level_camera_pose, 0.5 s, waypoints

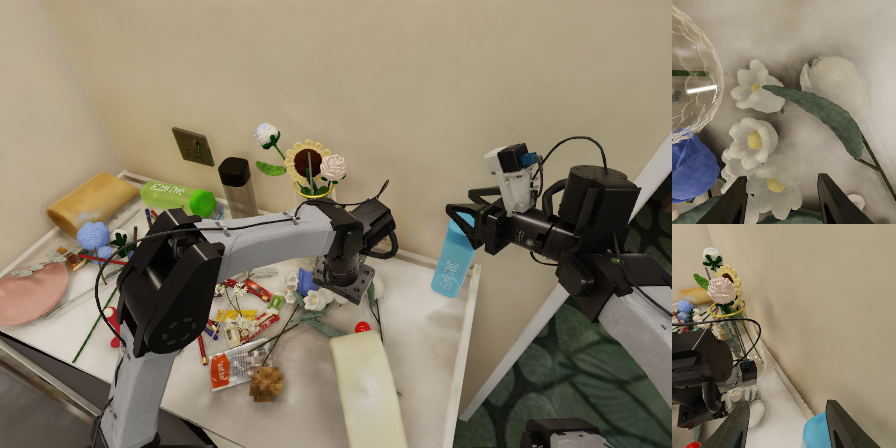R 205 418 439, -59 27 76, 79 2 61, 55. L 18 648 425, 5 98 21, 87 5 -48, 52. Camera 704, 0 73 68, 100 0 0
R551605360441527576579502561055 L504662356505598521587505452052

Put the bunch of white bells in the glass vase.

R551605360441527576579502561056 L503665356504598519587505451052
